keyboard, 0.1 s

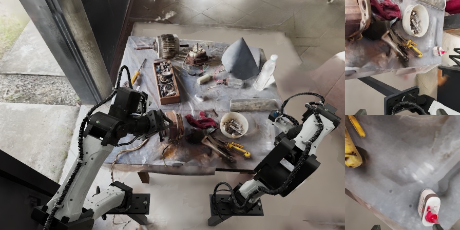R 436 757 368, -10 97 23, 81 -6 59, 46. L -36 602 350, 65 68 33, 73 -69 0, 61. Camera 884, -1 83 55, 100 1 0

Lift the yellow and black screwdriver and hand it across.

R> a9 r1 w2 q1 x1
